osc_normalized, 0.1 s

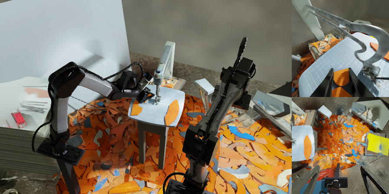R 274 -358 203, 46 0 -89, -2 -100 -1, 93. L 403 16 13, 69 -53 -49, -61 -79 -2, 35. Camera -572 -317 1003, 67 24 -70, 35 -94 1

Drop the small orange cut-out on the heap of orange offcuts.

[0.000, 0.000, 0.000, 0.000, 0.000, 0.000, -1.00, 0.006, -0.004, 0.024, -0.010, -0.015, 0.000, 0.36]
